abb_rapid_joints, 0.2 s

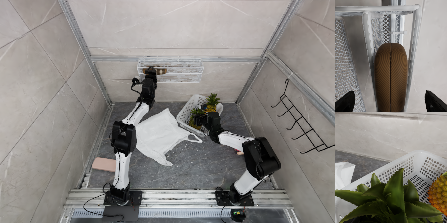R joints 19 98 51 28 0 -1, 471 -142 173, 89 31 -33, 33 -94 0, 65. L joints -16 125 112 22 -16 -87, 646 167 383, 99 0 14, -14 -1 99, 88. Camera -120 68 897, 65 0 -76, 0 -100 1
T_ROB_R: MoveAbsJ [19.3,97.9,50.6,28.4,0.4,-0.6], vmax, fine, tool0;
T_ROB_R: g_MoveTo 64.6;
T_ROB_L: MoveAbsJ [-15.8,125.5,112.0,21.7,-15.9,-87.2], vmax, fine, tool0;
T_ROB_L: g_MoveTo 87.6;

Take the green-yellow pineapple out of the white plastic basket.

T_ROB_R: MoveAbsJ [19.3,97.9,50.6,28.4,0.4,-0.7], vmax, fine, tool0;
T_ROB_R: g_MoveTo 24.5;
T_ROB_L: MoveAbsJ [-17.4,125.1,112.0,21.6,-20.6,-87.5], vmax, fine, tool0;
T_ROB_L: g_MoveTo 88.0;
